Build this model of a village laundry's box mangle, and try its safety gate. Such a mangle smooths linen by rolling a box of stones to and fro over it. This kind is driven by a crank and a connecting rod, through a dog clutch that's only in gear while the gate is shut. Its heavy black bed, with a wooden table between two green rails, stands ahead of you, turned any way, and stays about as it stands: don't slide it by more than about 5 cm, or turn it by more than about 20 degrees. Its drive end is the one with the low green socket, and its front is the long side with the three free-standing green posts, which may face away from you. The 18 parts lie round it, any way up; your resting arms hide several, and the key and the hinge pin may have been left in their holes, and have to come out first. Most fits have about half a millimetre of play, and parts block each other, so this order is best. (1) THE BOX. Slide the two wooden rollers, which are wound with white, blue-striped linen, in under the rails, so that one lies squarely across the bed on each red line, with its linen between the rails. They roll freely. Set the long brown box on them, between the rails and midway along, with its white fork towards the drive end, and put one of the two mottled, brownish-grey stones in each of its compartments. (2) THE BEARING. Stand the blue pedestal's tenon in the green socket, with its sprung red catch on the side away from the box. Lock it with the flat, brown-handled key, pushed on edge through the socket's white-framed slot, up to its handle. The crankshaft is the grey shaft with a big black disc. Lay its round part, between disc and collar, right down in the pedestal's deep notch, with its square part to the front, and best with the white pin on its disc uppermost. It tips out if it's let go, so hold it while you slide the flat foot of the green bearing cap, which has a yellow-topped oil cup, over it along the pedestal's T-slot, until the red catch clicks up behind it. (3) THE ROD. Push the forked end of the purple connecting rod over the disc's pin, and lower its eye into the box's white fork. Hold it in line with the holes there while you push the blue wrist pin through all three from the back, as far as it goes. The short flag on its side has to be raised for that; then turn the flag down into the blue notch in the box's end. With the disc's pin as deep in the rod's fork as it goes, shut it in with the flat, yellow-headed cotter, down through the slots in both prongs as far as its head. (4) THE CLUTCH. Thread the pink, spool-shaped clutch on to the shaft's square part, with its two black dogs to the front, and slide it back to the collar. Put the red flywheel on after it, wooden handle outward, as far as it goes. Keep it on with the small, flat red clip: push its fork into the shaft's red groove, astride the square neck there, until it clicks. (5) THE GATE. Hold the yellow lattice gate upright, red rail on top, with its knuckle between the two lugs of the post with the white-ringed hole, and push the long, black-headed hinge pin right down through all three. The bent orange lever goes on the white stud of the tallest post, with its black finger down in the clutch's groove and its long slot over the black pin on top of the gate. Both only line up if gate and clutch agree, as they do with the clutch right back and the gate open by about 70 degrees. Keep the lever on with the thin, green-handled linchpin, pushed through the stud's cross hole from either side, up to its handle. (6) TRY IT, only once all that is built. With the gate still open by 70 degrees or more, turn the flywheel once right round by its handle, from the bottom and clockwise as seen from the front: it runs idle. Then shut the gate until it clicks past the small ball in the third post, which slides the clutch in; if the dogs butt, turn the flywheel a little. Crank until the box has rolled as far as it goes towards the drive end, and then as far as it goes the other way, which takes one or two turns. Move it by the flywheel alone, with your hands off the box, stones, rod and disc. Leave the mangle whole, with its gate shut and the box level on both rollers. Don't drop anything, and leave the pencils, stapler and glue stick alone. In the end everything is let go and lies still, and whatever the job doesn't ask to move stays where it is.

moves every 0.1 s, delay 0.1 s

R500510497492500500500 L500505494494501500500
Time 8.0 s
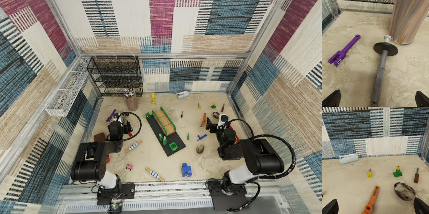C551 R590687378497511599600505502094 L430702378484548586598499519094

R501521493484500499500 L501510489489501499500
R501520490478499499500 L502507485484502499500
R501518490475499499500 L502500484483502498500
R502512490474499499500 L502490486483503498500
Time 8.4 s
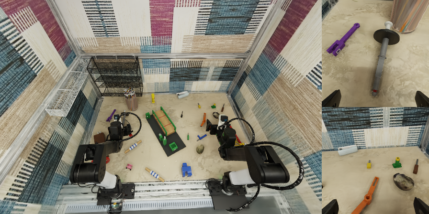C551 R590689375497525597600505501094 L431705373486559579598500518094

R501511488472499498500 L501488485482503498500
R501513484470499498500 L500489483481503498500
R500513482469498498500 L500490482481503498500
R501511481470498498500 L501490480481503498500
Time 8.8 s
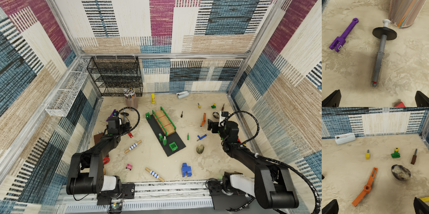C551 R590687374498545589600504501094 L431699371489569571599500516094

R501508480471498499500 L501488480481503498500
R501504480472498499500 L501486480481504498500
R500500481473498499500 L500484481482504498500
R500498482474498499500 L501485480482504498500
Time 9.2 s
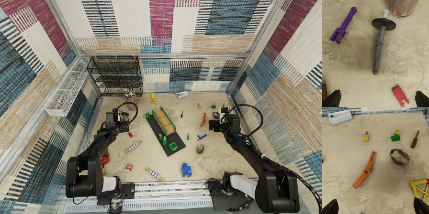C551 R591685370497565576600503501094 L431694368492580560599500513094

R501501481473498499500 L501486479481504498500
R501502479472498499500 L501488478480503497500
R501501479473498499500 L501489478480503497500
R500499479473498499500 L501491477479503497500
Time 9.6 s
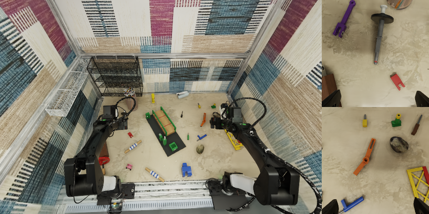C551 R591682368498580559600502501094 L431687365494587548599500511094

R501498479473498499500 L502491476479504497500
R501497478473498499500 L501490476479503497500
R501496478473498499500 L501489476479503497500
R502496479474499499500 L501487478480503498500
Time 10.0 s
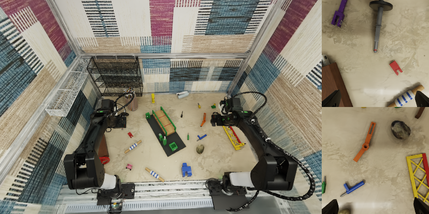C551 R591679366498592540600502502094 L431682362497594534600500508094

R502495481475499498500 L501487480481503498500
R502496485481499499500 L501490484486503498500
R501497489487499499500 L500494487490502498500
R501498492491499499500 L500496490492501498500
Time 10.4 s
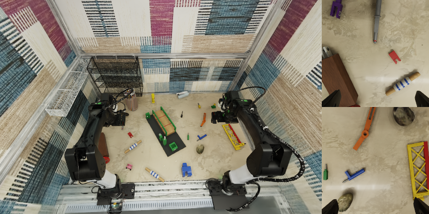C551 R591677365498597524600502502094 L431678360499597524600500506094

R501497497494499499500 L499495495494501499500
R501497499496499499500 L500495498496501499500
R501498498497499499500 L500497497497501499500
R501499497497499499500 L500498495497500499500
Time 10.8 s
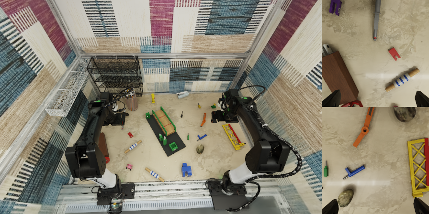C551 R591677365498598521600502502094 L431677360499598521600500506094

R501499497497499499500 L500499495497500499500
R501499498 L500499496
R501499498 L500498496
L500499497
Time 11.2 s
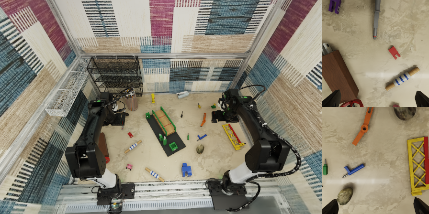C551 R592676364498598519600501502094 L431677359499598520600499506094

L499499498
hold
hold
hold
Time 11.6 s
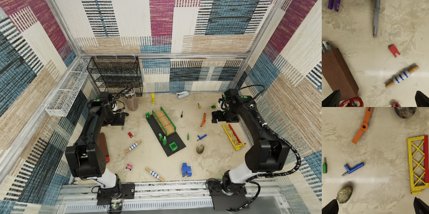C551 R592676364498598518600501503094 L431677359500598519600499506094

hold
hold
L508502494502508498460
L517504487503516496460
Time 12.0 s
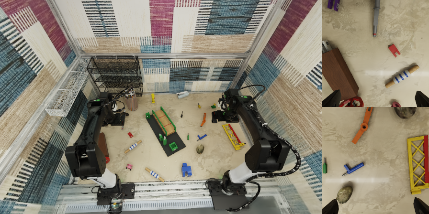C551 R592676364498598518600501503094 L431677359500598518600499505076

L524508477504522495460
L528507471506525494477
L529507469508526493486
L529509469509526493500
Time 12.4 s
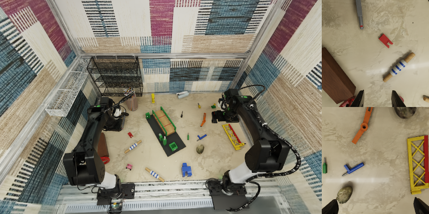C551 R592676364498598518600501503094 L437680349510598519599493485033

L528514469509527493500
L528516470510527493500
L525517475512527493500
L523518479514527492500
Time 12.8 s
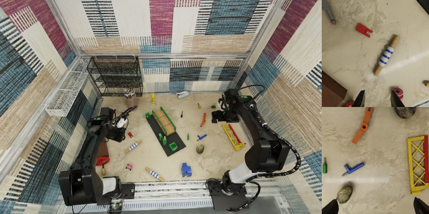C551 R592676364498598518600501503094 L444686338521596521591488461033

L517519485516526493500
L512520490517526493500
L503523496519525495500
L497525501521525496500
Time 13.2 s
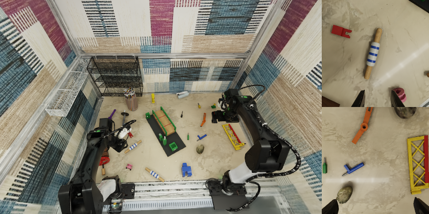C551 R592676364498598518600501503094 L446693332532591525579488441033

L491527501519521498500
L489524501517518499500
L490519501514515500500
L493517501512512501500
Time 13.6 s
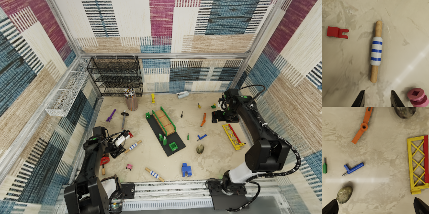C551 R592676364498598518600501503094 L440702331537587531570495429033

L498513501509510500500
L500511498505506499500
L500510496503503498500
L501510494501501498500
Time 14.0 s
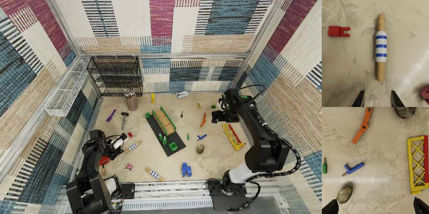C551 R592676364498598519600501503094 L438705331538586534566501425033

L502511492500500497500
L503510493499500497500
L502510493499500497500
L502510492499500497500
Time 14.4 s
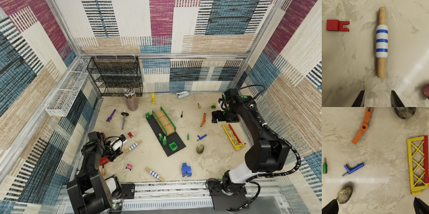C551 R592676364498598519600501503094 L436707329537587533567499426033

L503508493499500497500
L505506495500500497500
L506504496500501497500
L506504496500500497500
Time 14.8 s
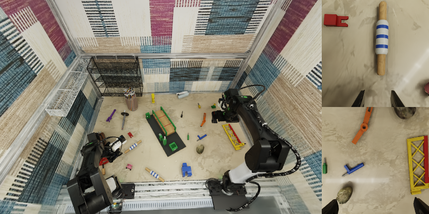C551 R592676364498598519600501503094 L436708329537587533568499426033

L506504496500500497500
L506504496500500497500
L505503497
L504501499
L502499500
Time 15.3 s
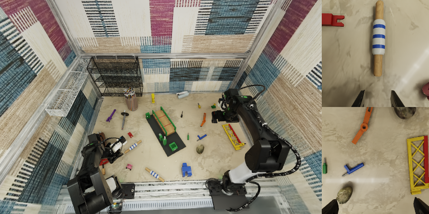C551 R592676364498598519600501503094 L437710328539586532567497426033

hold
hold
hold
hold
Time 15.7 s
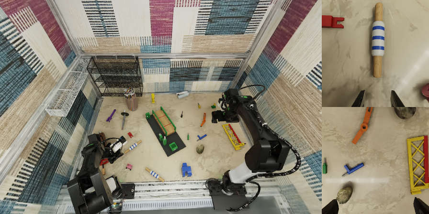C551 R592676364498598519600501503094 L437709328539586533567498426033

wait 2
L501506507501499501500
L502511514503498501500
L505517515503498501500
L506518515
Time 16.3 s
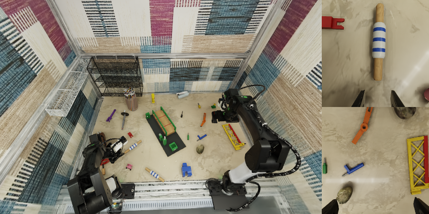C551 R592676364498598519600501503094 L439712329540585534568498426033

L503512512
L501510511
L500510509
L501512506499499502500
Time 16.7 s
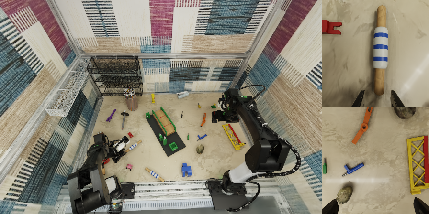C551 R592676364498598519600501503094 L441715332540584536568499427033

L499510505
L499508504498499502500
L500508501
L501510499497500502500
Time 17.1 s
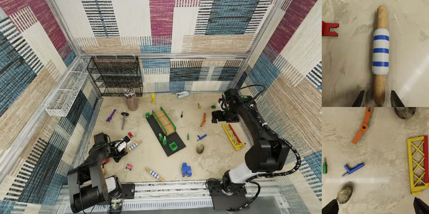C551 R592676364498598519600501503094 L442717333541584536568498427033

L501511497497501502500
L499508499497500502500
L498506500498500502500
L498504500
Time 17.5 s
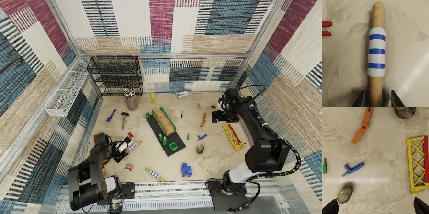C551 R592676364498598519600501503094 L443719332542584534568496426033

L498504500
L498504500
L498504500
L497503500
L498502500
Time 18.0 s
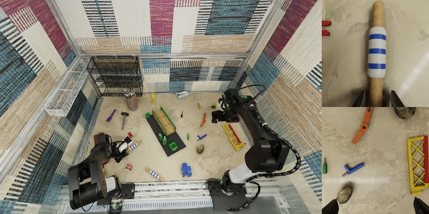C551 R592676364498598519600501503094 L443720332541585533567496426033

L498501500
hold
hold
L500500501500500500467
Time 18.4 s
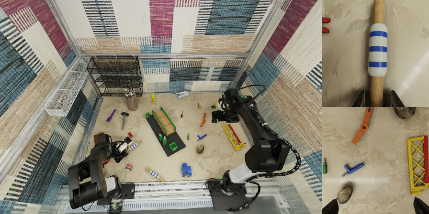C551 R592676364498598519600501503094 L442720332540586533568497426033

L500499501500500500467
L500499501500500500487
L500499501501500500487
L500499501501500500487
L502491496498500499490
L503483490495500499490
L501472497498500500490
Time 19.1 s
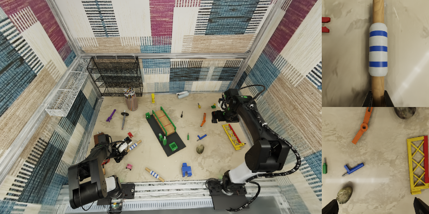C551 R592676364498598519600501503094 L442719331540586531568495427014

L498465505503500501490
L498475505
L500487500
L501496496
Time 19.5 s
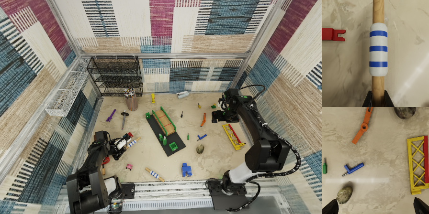C551 R592676364498598519600501503094 L442711333538586535568499426014

L501497497
L501496499
L501496500
L500496501
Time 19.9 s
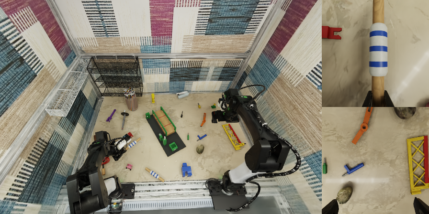C551 R592676364498598519600501503094 L442711332539586533568497426014

L500496501
L500496502
L500498502
hold
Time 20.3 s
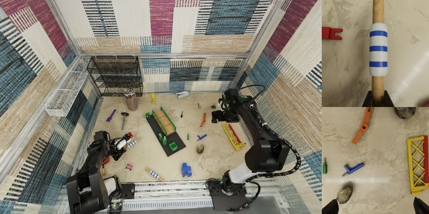C551 R592676364498598519600501503094 L442710332539586533568498426014

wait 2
L502501515504501504490
L503501530508503509490
L502502531508502509490
L505501538511502511490
